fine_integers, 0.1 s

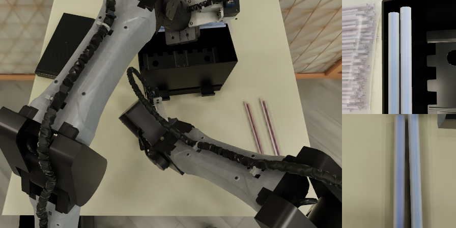R 321 37 14, 49 7 -87, 16 -99 1, 22. L 499 -49 210, 44 -46 -77, -89 -9 -45, 12. Camera 111 28 641, 37 -5 -93, -3 -100 4
32131,3698,1430,-29917,-2418,-8001,2232,49858,-4920,21004,20603,-21152,10604,1201

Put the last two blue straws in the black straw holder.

32131,3697,1430,-29918,-2418,-8002,1048,50076,-4839,19688,20892,-21031,10128,1014
